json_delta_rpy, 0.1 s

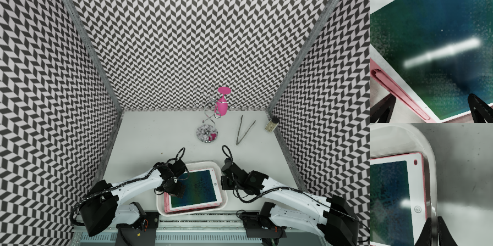R 164 -125 74, 32 26 -91, 10 -96 -24, 8. L 120 139 56, -6 -9 -99, -29 -95 10, 92. Camera -108 69 910, 63 1 -78, 0 -100 -1

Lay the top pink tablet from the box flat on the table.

{"right": {"grip": 0.00}, "left": {"position": {"x": 1.6, "y": -1.3, "z": 3.2}, "rotation": {"roll": 0.2, "pitch": -0.9, "yaw": 0.4}}}
